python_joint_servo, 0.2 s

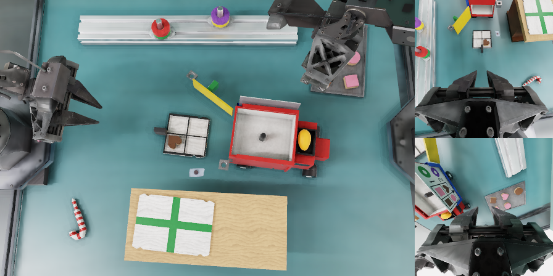R joints -25 -6 29 0 67 2, 129 -193 129, 1 1 -100, 88 -47 1, 36. L joints 36 -39 73 -54 34 84, 44 243 101, -8 -66 -75, -99 12 0, 26. Camera -167 -9 796, 23 4 -97, 1 -100 -4
right.servo_j([-0.439, -0.105, 0.512, 0.008, 1.161, 0.038])
right.gripper.move(0.036)
left.servo_j([0.630, -0.681, 1.280, -0.945, 0.602, 1.460])
left.gripper.move(0.026)

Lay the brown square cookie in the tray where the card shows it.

right.servo_j([-0.491, -0.103, 0.594, 0.011, 1.085, 0.016])
right.gripper.move(0.035)
